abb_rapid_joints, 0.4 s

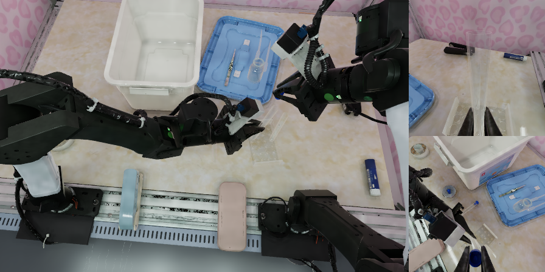R joints 5 58 74 -76 -33 -44, 202 -198 276, 36 58 -73, 84 -54 -1, 14. L joints -66 109 52 41 4 1, 194 -182 129, 31 -91 -27, -95 -33 1, 13. Camera -99 -71 704, 41 3 -91, 8 -100 0
T_ROB_R: MoveAbsJ [5.2,58.5,74.0,-76.0,-33.1,-44.4], vmax, fine, tool0;
T_ROB_R: g_MoveTo 14.1;
T_ROB_L: MoveAbsJ [-66.1,109.0,52.2,41.1,4.2,1.4], vmax, fine, tool0;
T_ROB_L: g_MoveTo 13.1;

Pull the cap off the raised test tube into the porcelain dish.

T_ROB_R: MoveAbsJ [4.9,58.7,74.3,-75.8,-34.6,-45.1], vmax, fine, tool0;
T_ROB_R: g_MoveTo 0.0;
T_ROB_L: MoveAbsJ [-65.9,108.9,51.8,40.8,4.1,1.2], vmax, fine, tool0;
T_ROB_L: g_MoveTo 0.0;
